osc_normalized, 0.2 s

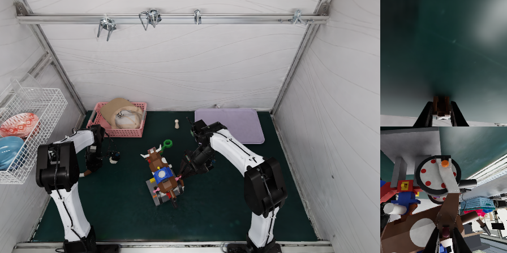R 240 -34 179, -35 63 -70, -89 -45 5, 18. L 360 405 19, -11 33 -94, -93 -36 -2, 21. Camera -125 -61 900, 65 -1 -76, -1 -100 0

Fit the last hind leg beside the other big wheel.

[0.002, -0.007, 0.000, 0.005, -0.005, -0.004, 0.26, 0.000, 0.000, 0.000, 0.000, 0.000, 0.000, 1.00]
